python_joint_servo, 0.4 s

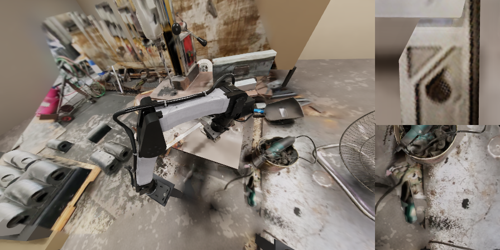R joints -13 78 99 -85 -5 -12, 277 -357 300, 46 -1 -89, 1 -100 1, 92. L joints -41 124 111 -88 -15 -104, 314 98 106, 5 31 -95, 89 -44 -10, 36. Camera 53 3 549, 49 41 -77, 42 -88 -21
right.servo_j([-0.227, 1.364, 1.733, -1.478, -0.086, -0.211])
right.gripper.move(0.092)
left.servo_j([-0.713, 2.160, 1.943, -1.532, -0.264, -1.824])
left.gripper.move(0.036)

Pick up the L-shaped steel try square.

left.servo_j([-0.578, 1.961, 1.733, -1.415, -0.338, -1.636])
left.gripper.move(0.000)
